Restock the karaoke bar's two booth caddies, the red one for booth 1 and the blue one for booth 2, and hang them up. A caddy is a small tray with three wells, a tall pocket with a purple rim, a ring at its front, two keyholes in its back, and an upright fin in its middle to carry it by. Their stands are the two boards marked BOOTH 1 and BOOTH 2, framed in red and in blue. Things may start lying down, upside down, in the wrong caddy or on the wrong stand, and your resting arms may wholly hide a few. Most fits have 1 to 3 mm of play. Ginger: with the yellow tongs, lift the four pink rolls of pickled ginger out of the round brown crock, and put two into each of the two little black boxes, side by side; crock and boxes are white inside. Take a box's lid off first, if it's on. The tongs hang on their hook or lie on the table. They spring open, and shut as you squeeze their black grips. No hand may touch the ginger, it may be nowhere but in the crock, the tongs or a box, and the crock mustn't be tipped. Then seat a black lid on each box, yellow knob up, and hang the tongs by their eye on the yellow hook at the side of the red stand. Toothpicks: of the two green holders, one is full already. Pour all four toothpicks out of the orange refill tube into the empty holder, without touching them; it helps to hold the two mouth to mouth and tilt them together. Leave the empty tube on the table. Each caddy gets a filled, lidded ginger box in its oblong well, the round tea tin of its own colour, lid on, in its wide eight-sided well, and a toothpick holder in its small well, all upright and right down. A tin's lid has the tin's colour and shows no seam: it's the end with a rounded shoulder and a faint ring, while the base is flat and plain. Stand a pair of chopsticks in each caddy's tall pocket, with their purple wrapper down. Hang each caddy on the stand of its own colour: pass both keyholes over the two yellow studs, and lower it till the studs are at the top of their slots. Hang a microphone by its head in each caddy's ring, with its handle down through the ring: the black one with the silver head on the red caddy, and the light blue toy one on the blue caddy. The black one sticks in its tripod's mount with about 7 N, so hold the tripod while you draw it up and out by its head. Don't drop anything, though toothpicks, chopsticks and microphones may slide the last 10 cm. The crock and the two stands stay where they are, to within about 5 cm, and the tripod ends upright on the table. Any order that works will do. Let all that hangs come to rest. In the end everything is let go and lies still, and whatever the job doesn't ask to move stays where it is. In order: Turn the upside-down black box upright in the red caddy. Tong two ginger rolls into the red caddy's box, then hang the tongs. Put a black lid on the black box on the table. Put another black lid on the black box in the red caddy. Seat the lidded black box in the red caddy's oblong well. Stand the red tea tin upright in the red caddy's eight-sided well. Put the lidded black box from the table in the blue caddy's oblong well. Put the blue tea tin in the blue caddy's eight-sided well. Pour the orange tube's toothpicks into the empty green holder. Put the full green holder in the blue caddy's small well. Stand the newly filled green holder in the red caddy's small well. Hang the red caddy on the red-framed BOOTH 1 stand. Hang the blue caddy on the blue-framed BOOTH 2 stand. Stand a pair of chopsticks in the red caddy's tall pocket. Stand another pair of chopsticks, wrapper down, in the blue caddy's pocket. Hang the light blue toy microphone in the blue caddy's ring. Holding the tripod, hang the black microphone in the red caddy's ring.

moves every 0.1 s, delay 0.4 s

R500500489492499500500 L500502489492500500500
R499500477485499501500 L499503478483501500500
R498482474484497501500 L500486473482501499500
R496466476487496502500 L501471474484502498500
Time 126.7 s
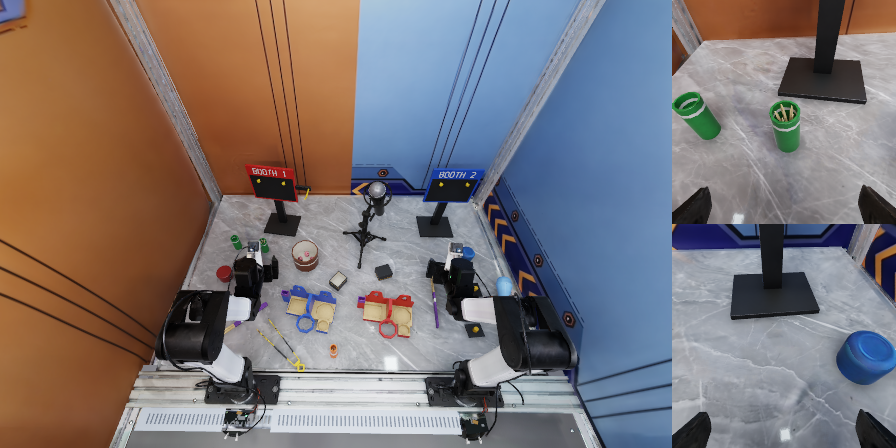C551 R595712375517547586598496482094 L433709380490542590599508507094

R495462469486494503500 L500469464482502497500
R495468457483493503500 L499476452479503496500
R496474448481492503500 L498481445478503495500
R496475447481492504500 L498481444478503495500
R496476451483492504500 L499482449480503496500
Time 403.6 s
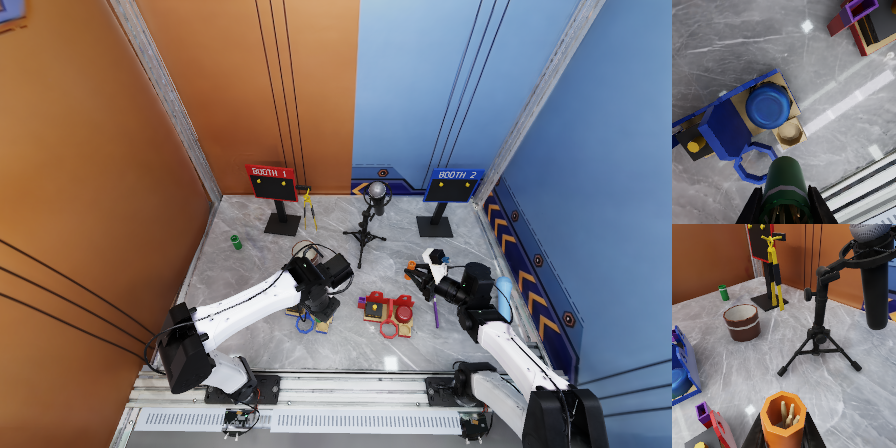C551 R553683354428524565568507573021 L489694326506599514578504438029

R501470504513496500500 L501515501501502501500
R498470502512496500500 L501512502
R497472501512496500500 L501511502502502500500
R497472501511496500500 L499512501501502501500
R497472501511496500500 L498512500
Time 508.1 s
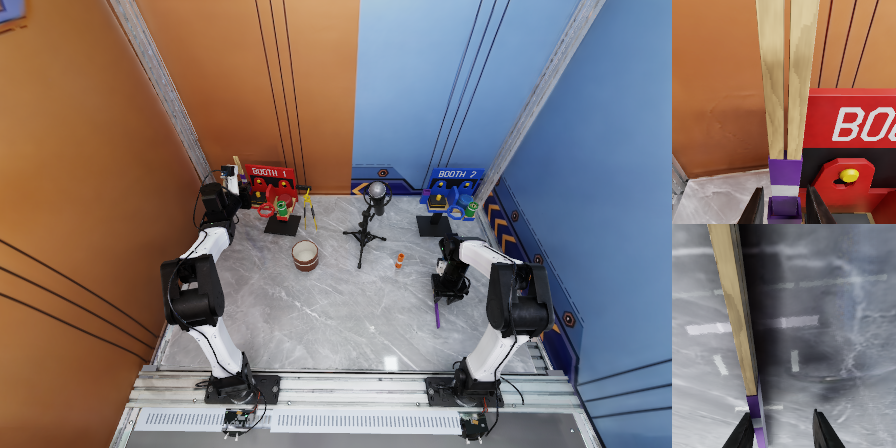C551 R587721342496598479599501489038 L423664426514518597599500486027

R494493494
R494494492
R494494492
R495494493
R496495494
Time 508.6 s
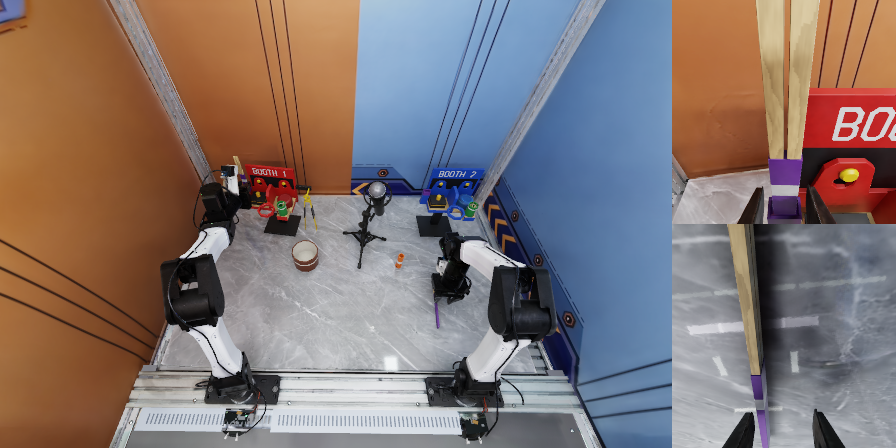C551 R586719342497598480599501489038 L423664426514518597599500486027

R498496495
R498497496
R498496496
R498496496
R499497497
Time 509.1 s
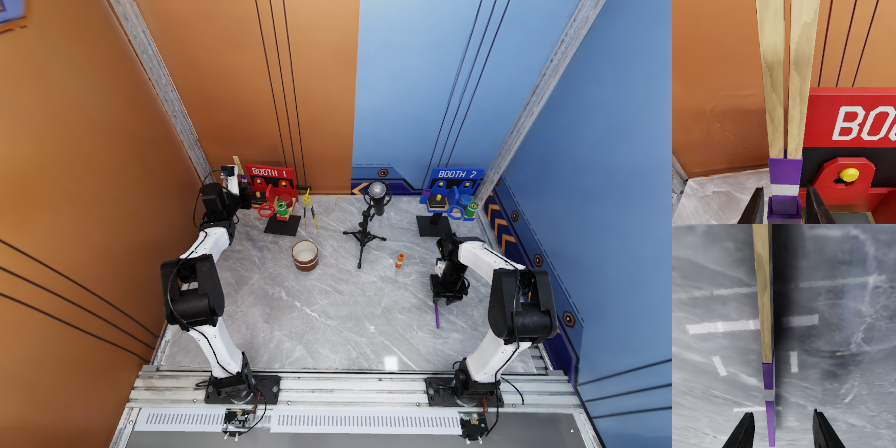C551 R585718340497598480599501489038 L423664426514518597599500486027

R500498498
hold
hold
hold
hold
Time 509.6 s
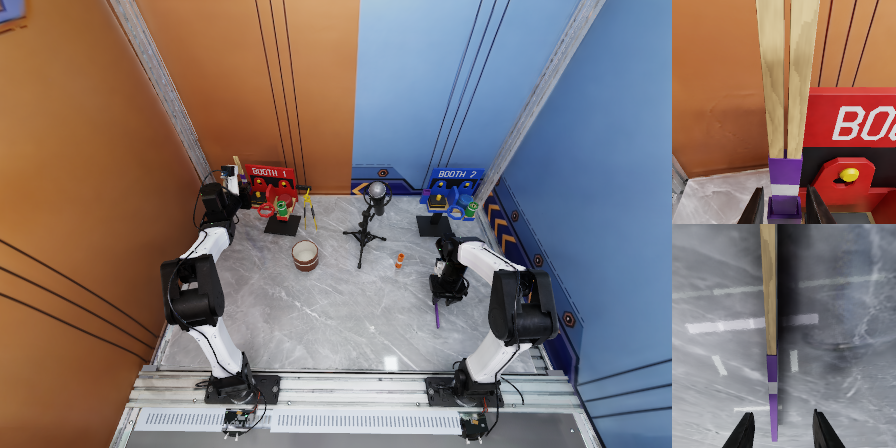C551 R584718340497598479599500489038 L423664426514518597599500486027

hold
R498503504501501500500
R496505507
R495507509502502501500
R496509511
R496511512
R496511511
R497512508
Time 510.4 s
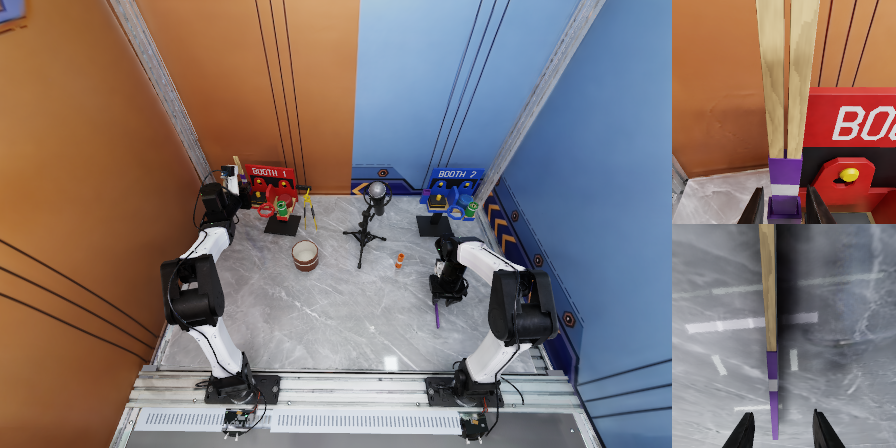C551 R584718339498598479599499488038 L423664426514518597599500486027

R497512506500500501500
R498510506
R498510504
R498508503
R498507503
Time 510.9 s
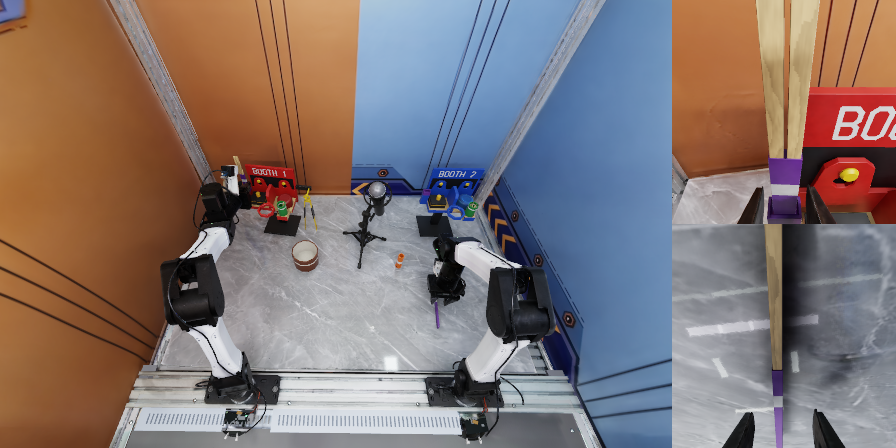C551 R583719341498598480599499487038 L423664426514518597599500486027

R498507503
R498507503499500501494
R498506502500500501494
R499503502500500501488
R499501502501501501488
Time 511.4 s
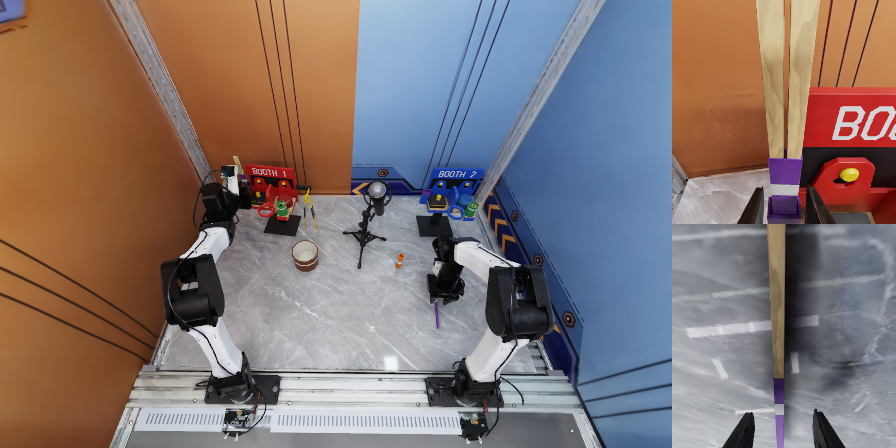C551 R583720341498598480599499487038 L423664426514518597599500486027

R499500500500501501488
R499500500500500501488
R499500499499500501490
R500500499499500500492
R500500499500500500494
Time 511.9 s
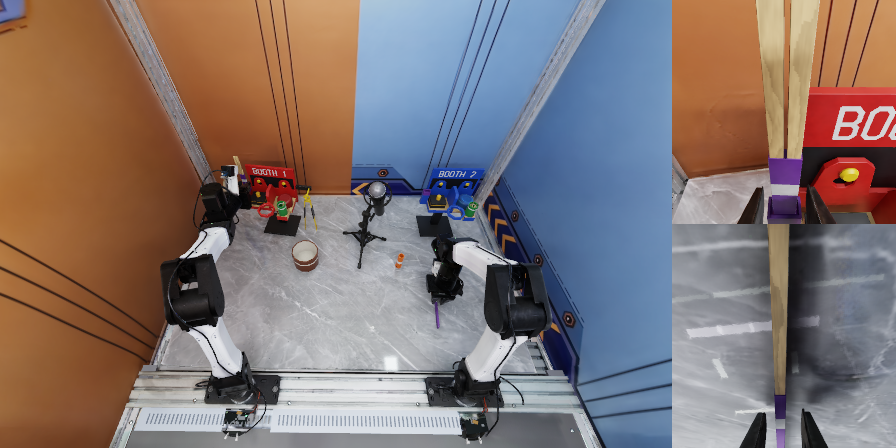C551 R583722342498598480599499487021 L423664426514518597599500486027

R500500499500500500495
hold
hold
hold
R500500499500500500504
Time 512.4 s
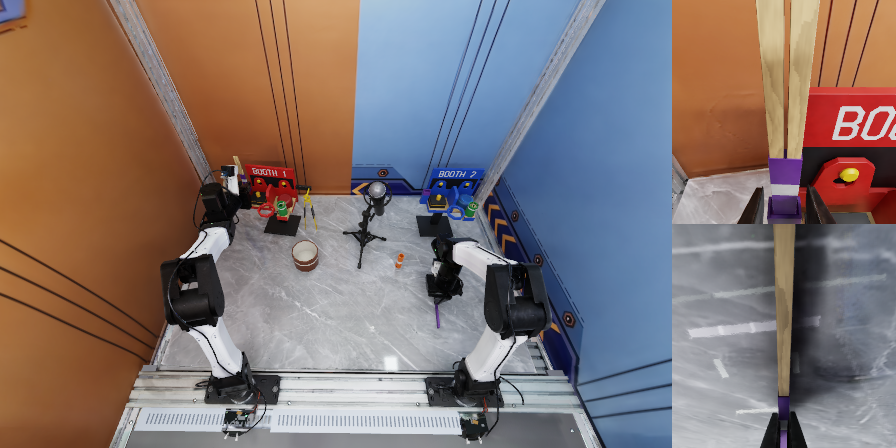C551 R583722342498598480599500487005 L423664426514518597599500486027

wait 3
R499499500501499506500
R497498500501498513500
R496497500502498517500
R496497500502498518500
R497497500503497518500
R497496500503497517500
R497496500503497517500
R497496500504497517500
R498496501504497517500
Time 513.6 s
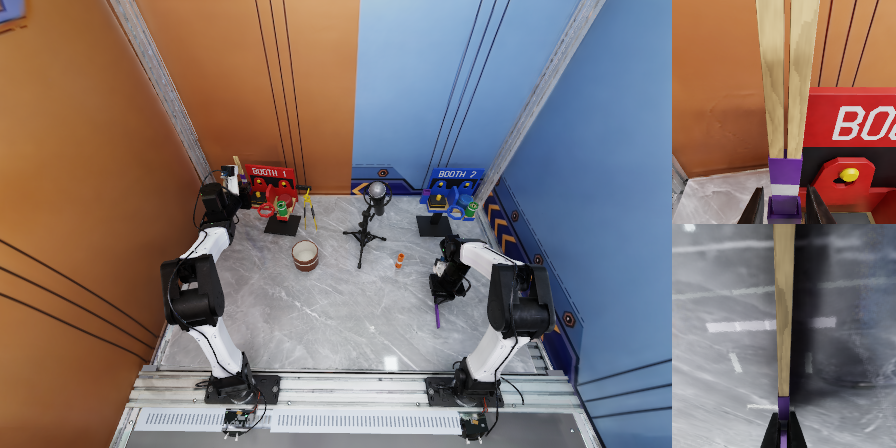C551 R583722342484597481598513487005 L423664426514518597599500486027

R498497501504497517500
R498497501503497517500
R497499500502497518500
R497498499502498518500
R497497500503498518500
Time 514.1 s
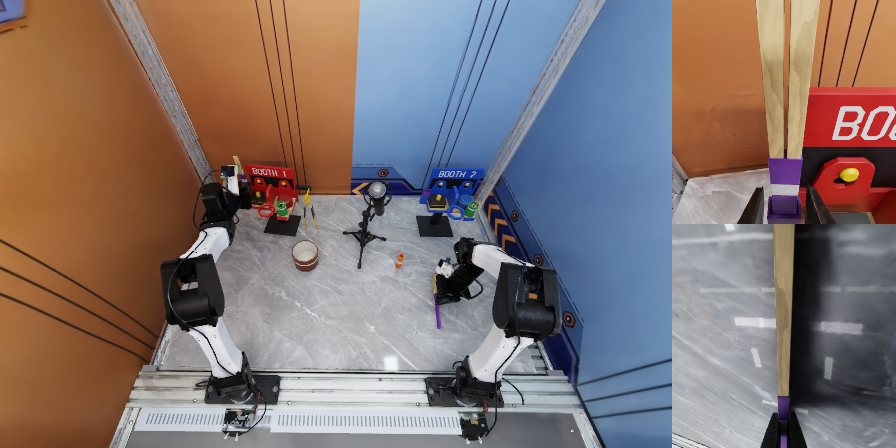C551 R583722342467593484594532488005 L423664426514518597599500486027

R498496500503498518500
R497497500503498518500
R499499501502499516500
R502500502502499513500
R503501502501499509500
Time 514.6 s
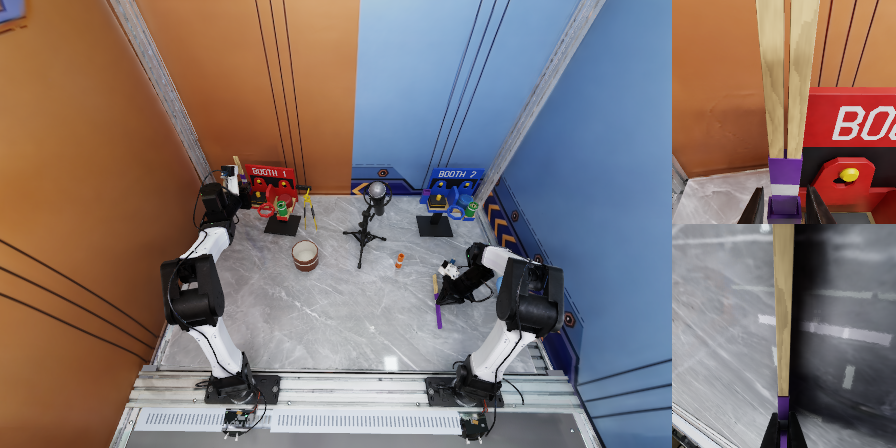C551 R584722342450586486587549489005 L423664426514518597599500486027

R502501502501499506500
R502500502501499503500
R502501502
R502501502
R502500502500499501514
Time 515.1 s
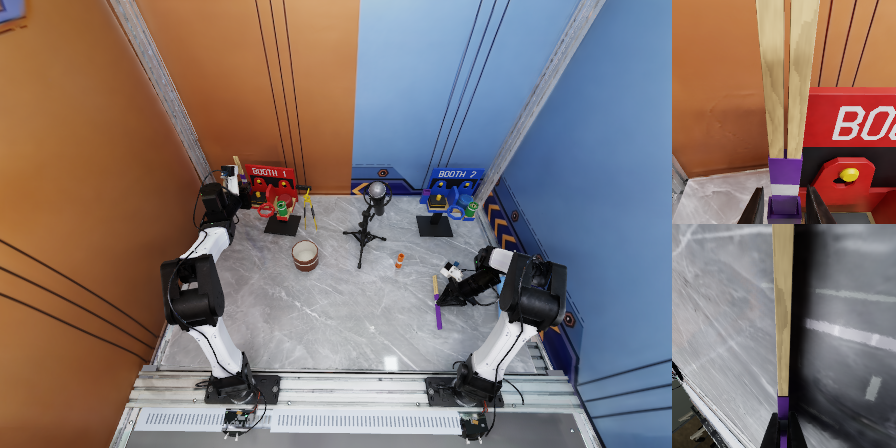C551 R584723341436576488577563489005 L423664426514518597599500486027

R502500502500499501509
R502500502500500500505
R502499502
R502499501
R501499501
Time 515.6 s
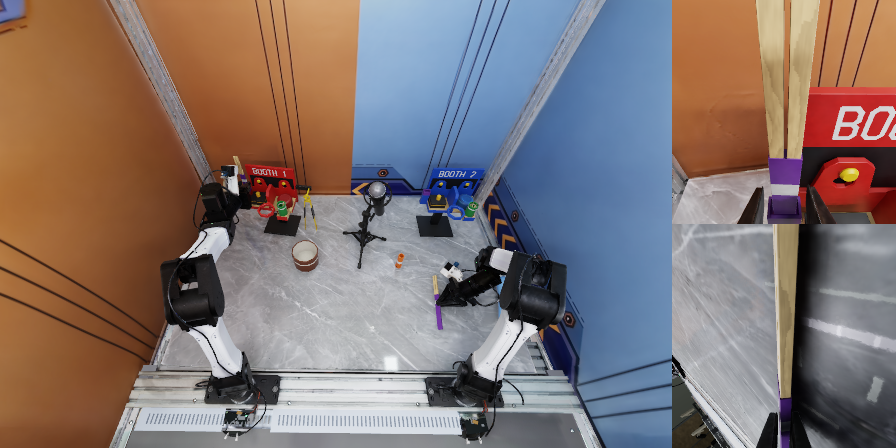C551 R584723341435575487576564489012 L423664426514518597599500486027

hold
hold
hold
hold
hold
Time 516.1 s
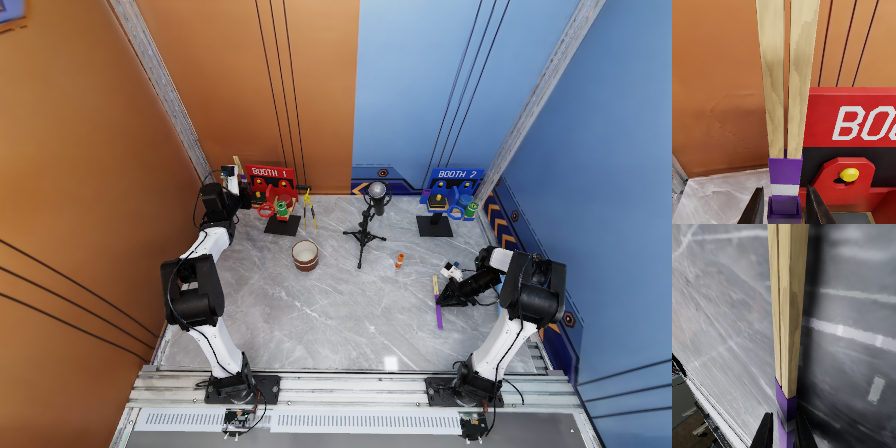C551 R584723341434574487576565489014 L423664426514518597599500486027

hold
R503497499
R505494498500499500500
R508493498499500499500
R510492498
R506493496498500496500
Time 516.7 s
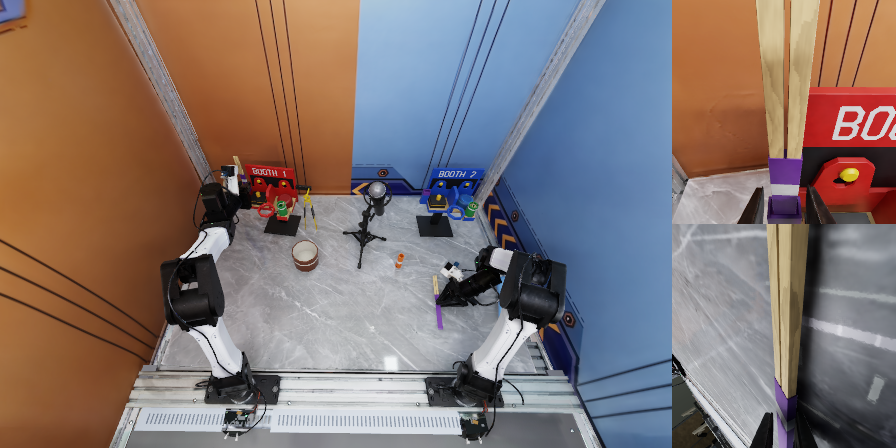C551 R585723341435575487576564489014 L423664426514518597599500486027

R503495495497500494500
R501494494496500490500
R501493494495501487500
R498492495495501484500
R498492495496501483500
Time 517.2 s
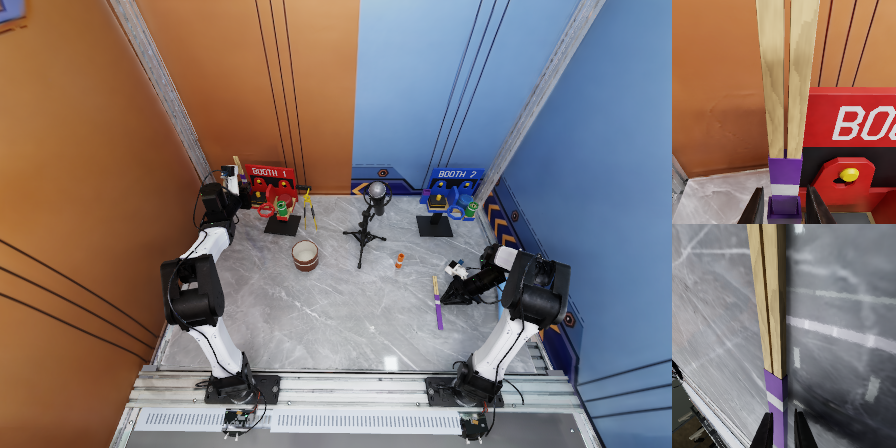C551 R588722342437577488578562489014 L423664426514518597599500486027

R498495496496501483524
R499497496497502483524
R498500495496502483513
R498501495497502483500
R498502495497503483500
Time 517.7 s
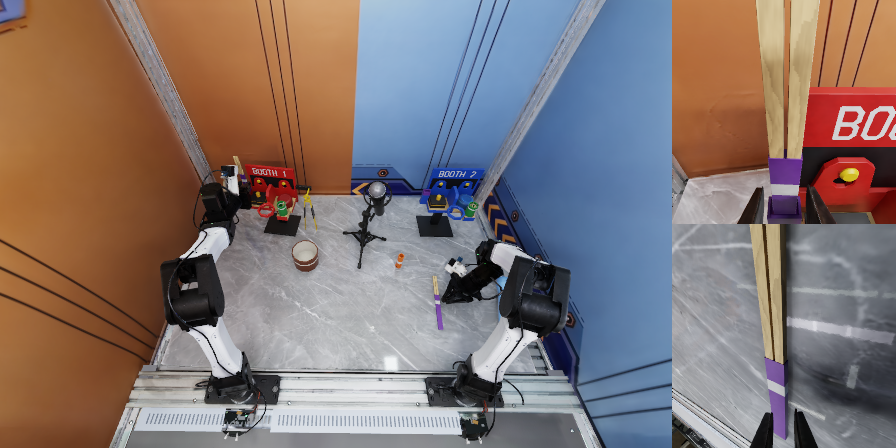C551 R589719342451586486587548488020 L423664426514518597599500486027

R498502495497503483500
R498502495497503483500
R498502495498503483500
R499501495498503483500
R500501495498502483500
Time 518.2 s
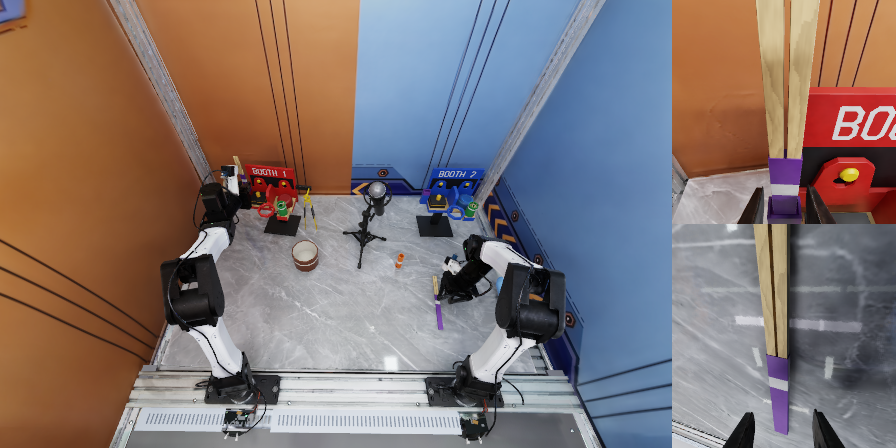C551 R587718342469594483595529487038 L423664426514518597599500486027

R499501496499501485500
R497500497499500488500
R496499497500500490500
R498499498500500493500
R500499498500501496500
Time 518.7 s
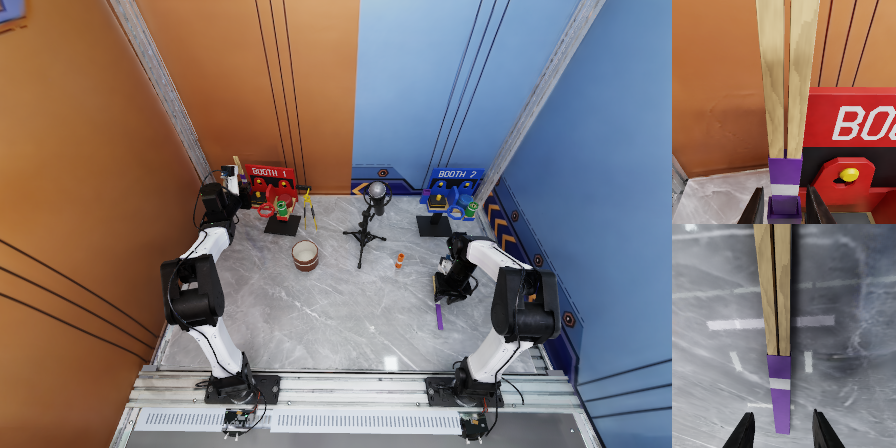C551 R585718341487597480599510486038 L423664426514518597599500486027

R501499498500501497500
R501499498
R501499498
R500499498
R500499498
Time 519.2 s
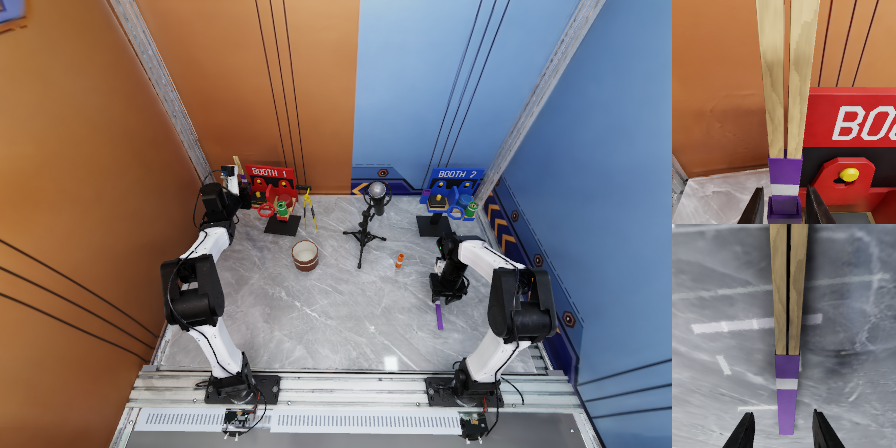C551 R584718341495598479599502487038 L423664426514518597599500486027

R499499498
R499499498
hold
R500500498
R500501498
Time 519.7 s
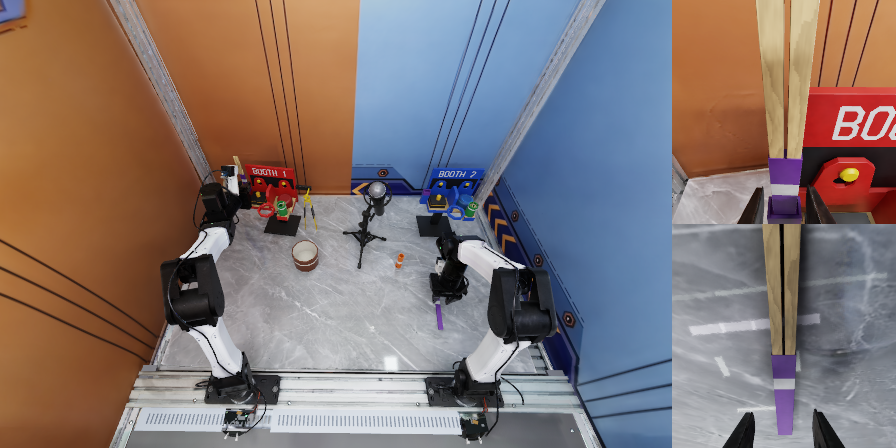C551 R584718341497598480599501487038 L423664426514518597599500486027

hold
R500506499501499500500
R500510499
R500511502503498500500
R500510505504499500500
R500510506504499500500
R500510505503499501500
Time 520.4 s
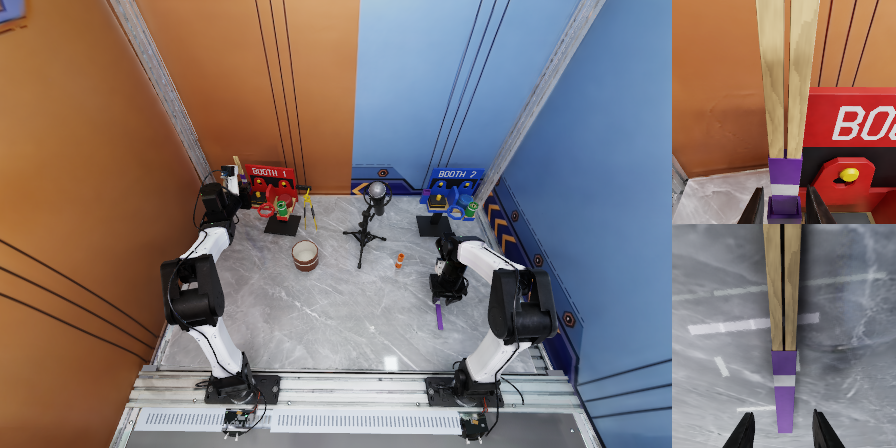C551 R584718340497598479599500487038 L423664426514518597599500486027

R500509503
R500509502501499501500
R499508502
R499505504
R500505504
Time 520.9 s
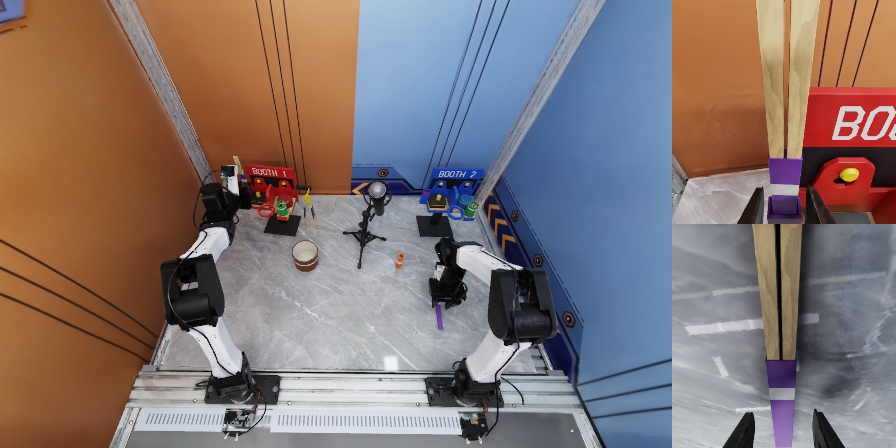C551 R584722338498598479599500487038 L423664426514518597599500486027

R500504504
R500504504
R499504503
R500504503
R500504502
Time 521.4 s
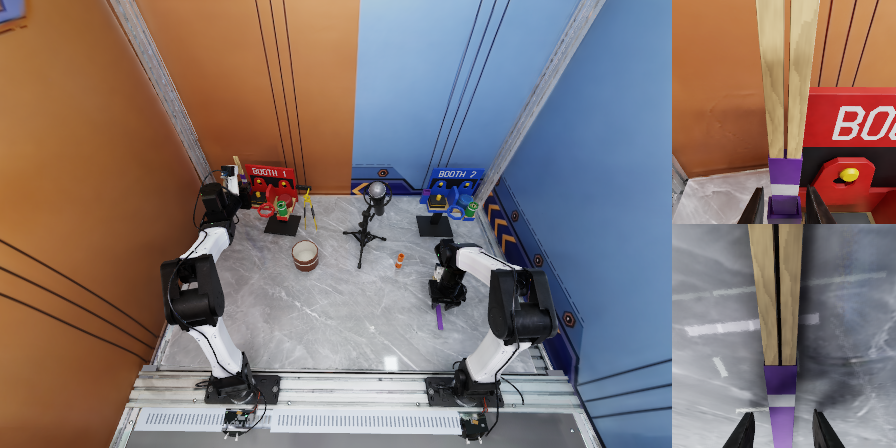C551 R584723338498598479599500487038 L423664426514518597599500486027

R500503500
R499502500
hold
hold
hold
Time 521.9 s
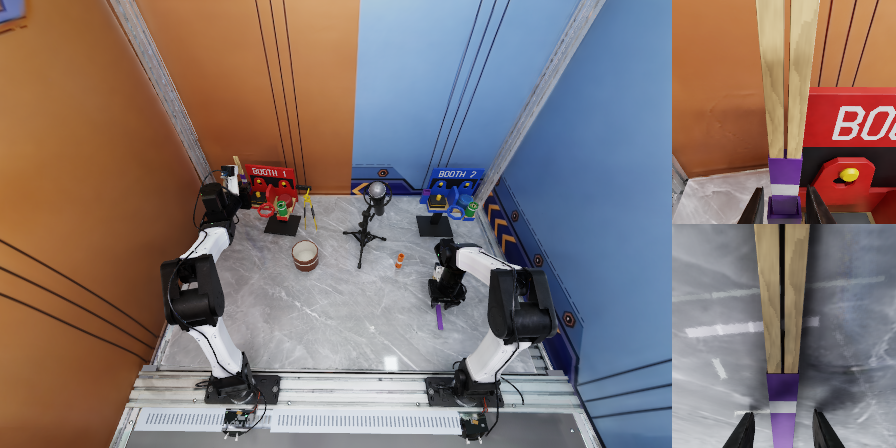C551 R584723339497598481599500488038 L423664426514518597599500486027

hold
R500500500500500499494
R500500500500500499494
R501500500500500500488
R500500500500500500488
R500500500500500500488
R500500500500500500488
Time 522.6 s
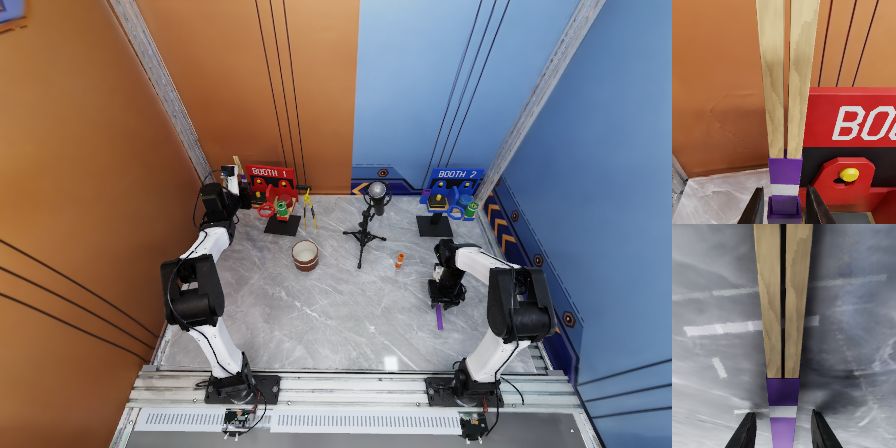C551 R584724339498598480599500488034 L423664426514518597599500486027

R500500500500500500490
R500500500500500500492
R500500500500500500495
R500500500500500500495
R500500500500500500504
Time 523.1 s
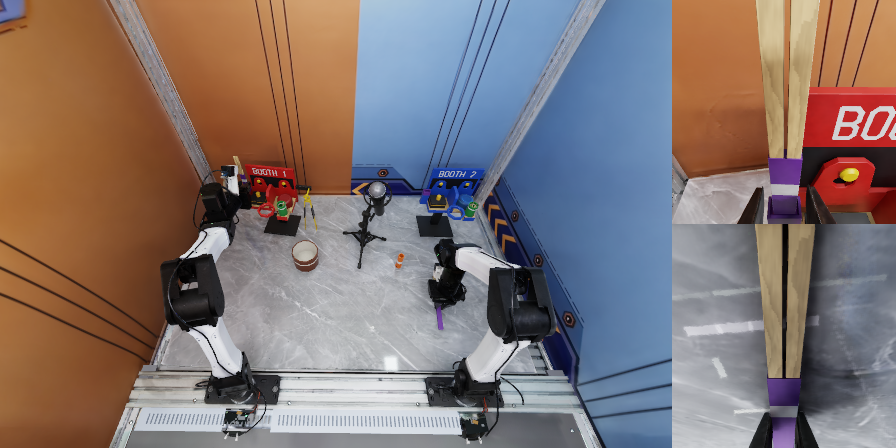C551 R584724339498598480599500488015 L423664426514518597599500486027

hold
hold
hold
R500486495498500500500 L498499491
R500473490496500500500 L496497483
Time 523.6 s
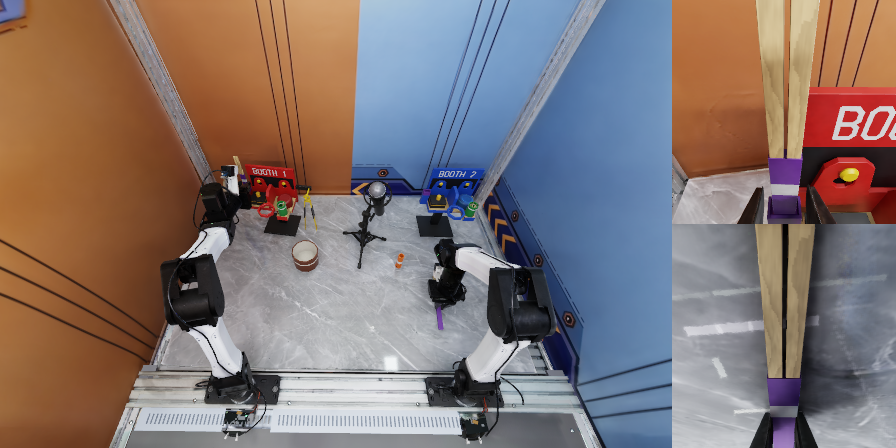C551 R584724339498598480599500488014 L423664426514518597599500486027

R501465499503500499500 L497495477
R501461511513500498500 L495488477
R501458520521500497500 L496486481
R500458526525500497500 L497490484
R499459533526500497500 L498494488
R498459539526500497500 L497495489
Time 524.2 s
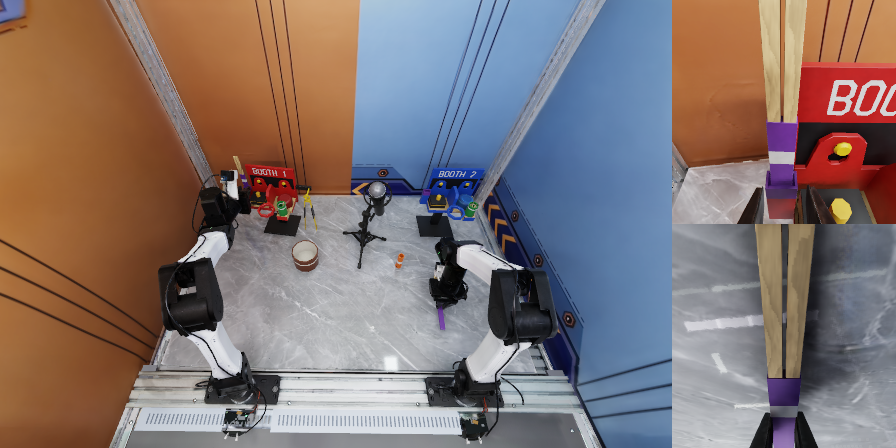C551 R584719338498598479599500488014 L422666421514520597599499486027

R499465537523500497500 L497494492
R498465539523500497500 L498494494
R498463541523500497500 L499494496
R498460544524500498500 L499496497
R498456547525501498500 L499496497
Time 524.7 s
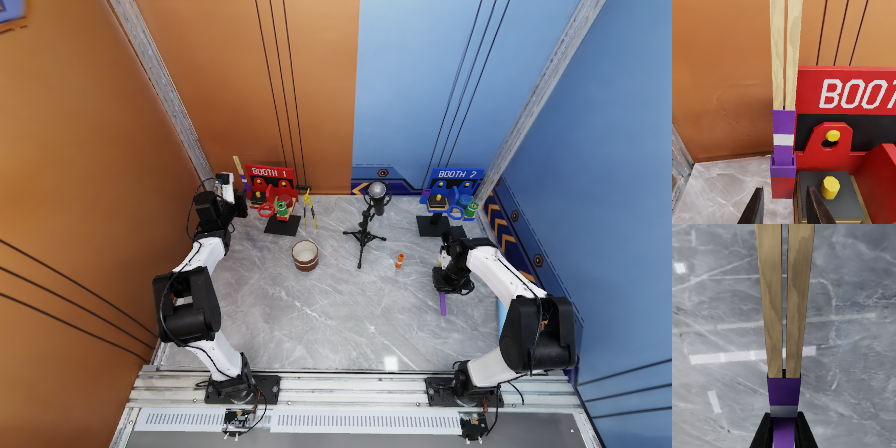C551 R584706346500600505600500490014 L421664416514520597599499486027

R498455546525501498500 L499496497
R497453547526500498500 L499496498
R497462537521500499500 L499496499
R497460537521500499500
R497457539522500499500
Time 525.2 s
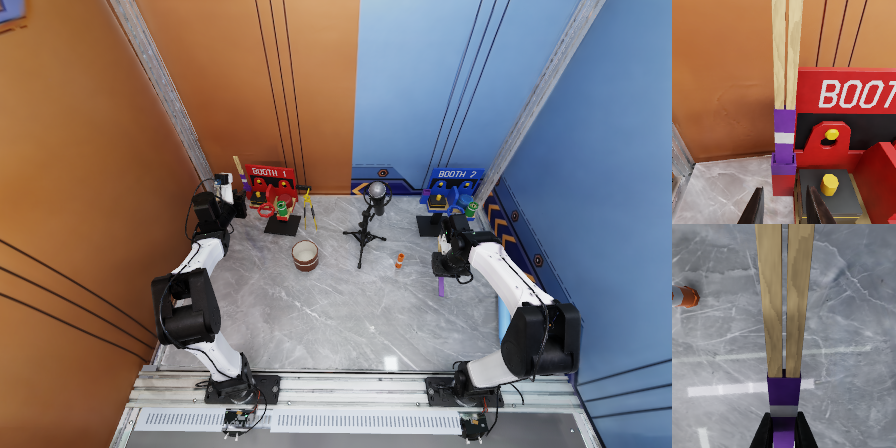C551 R583697358503597525600499492014 L421663416514519597599499486027

R496451545524500499500
R497458539521500499500
R497459539521500499500
R497460540520500499500
R496455545522499498500
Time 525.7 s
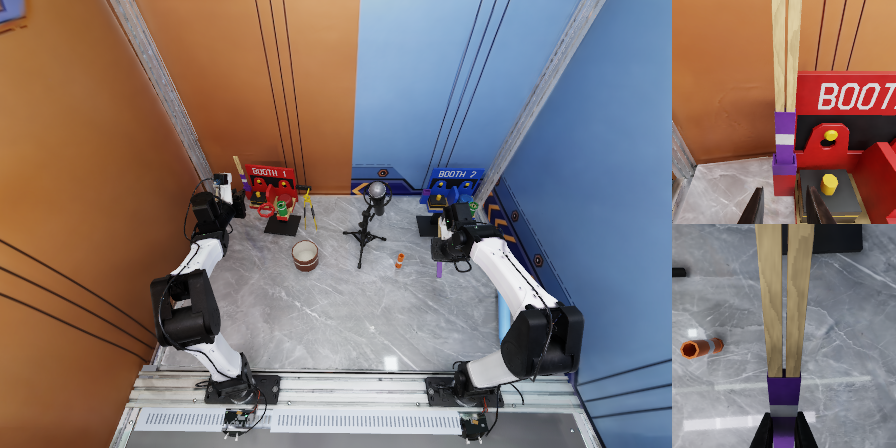C551 R582688369504591542600500492014 L421662415515519597599500485027

R496458539520499498500
R496456538521499499500
R496454538522499499500
R496448543525499499500
R496453538522500499500
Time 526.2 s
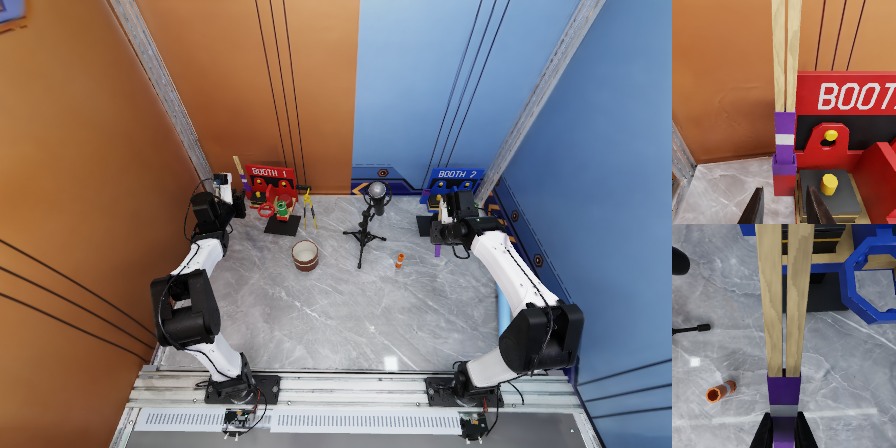C551 R581677381504582557600500492014 L421662415515519597599500485027

R495451538523500499500
R495448539524500499500
R495444542526499499500
R496440544528499499500
R495438544530499499500
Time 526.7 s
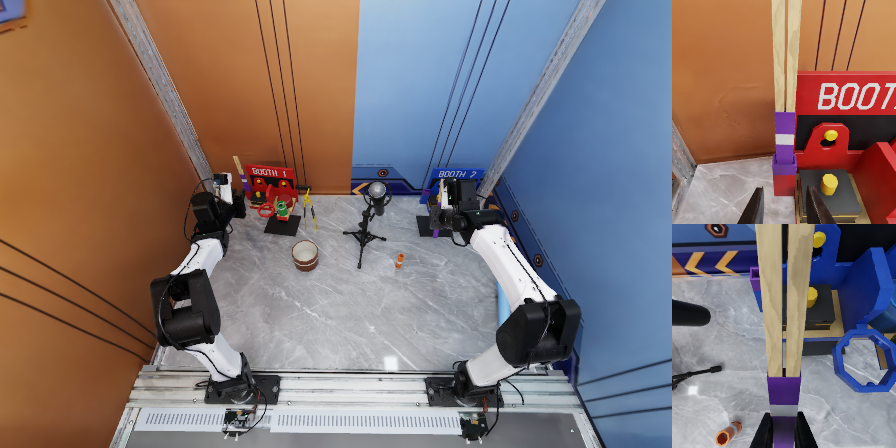C551 R580668391504571570600500494014 L421662415515519597599500485027

R497447534525500500500
R498449531525500500500
R498449530526500500500
R499453525523501500500
R500455524524501500500
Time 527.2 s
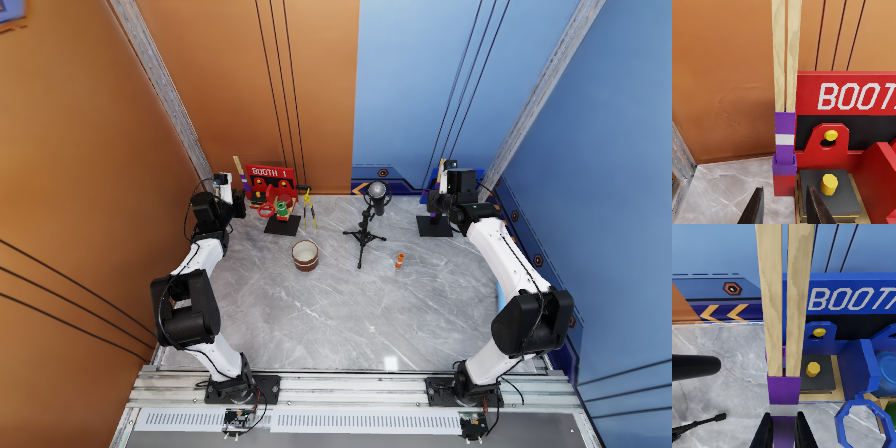C551 R579658404504556583600500495014 L421662415515518597599500485027

R500456523525501500500
R500460519522501500500
R500470518521500500500
R501477516520500500500
R501484513517500500500
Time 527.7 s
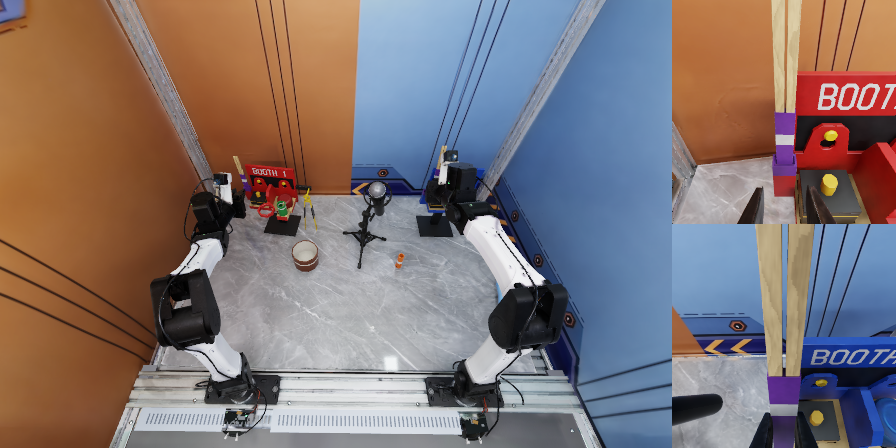C551 R578651412504541591600500496014 L421662415515518597599500485027

R500485510514500500500
R500484507512500500500
R500483506512500501500
R500486505510500501500
R500489505509500501500
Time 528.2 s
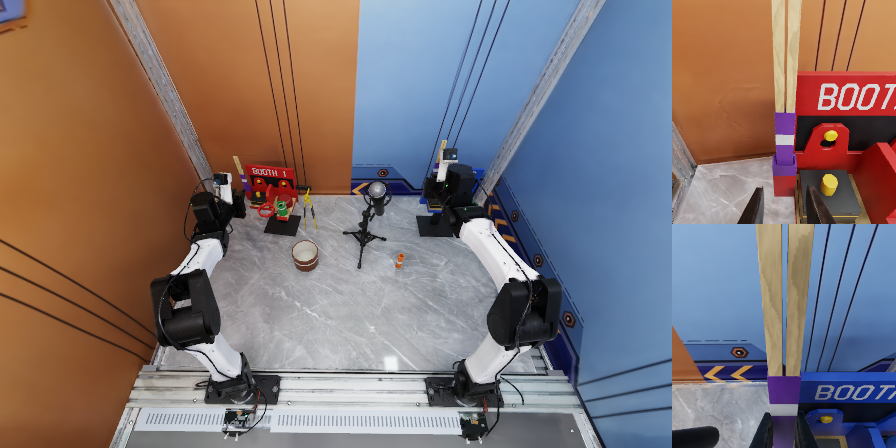C551 R578649417503528596600500497014 L421662415515518597599500485027

R500487504509500500500
R500485504509500500500
R500483503508500501500
R501482503508501501500
R501482503508501501500
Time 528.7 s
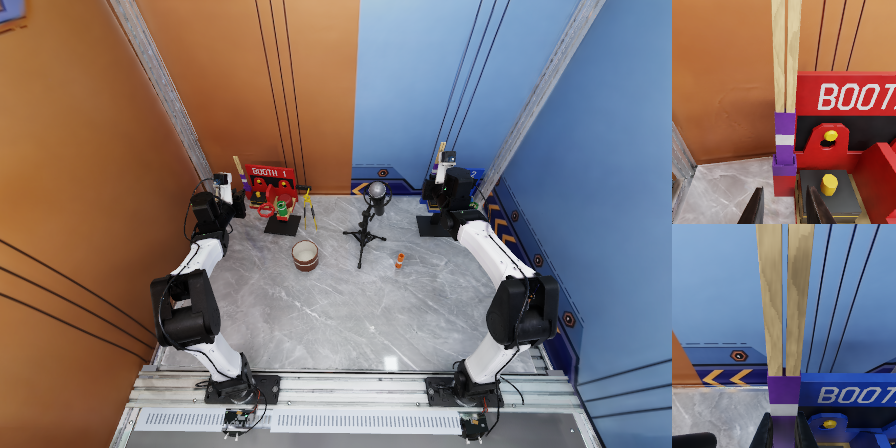C551 R578651418503526597600500497014 L421662415515518597599500485027

R501483503508501501500
R501484503507501501500
R501487502506501501500
R501492501504500500500
R501495500
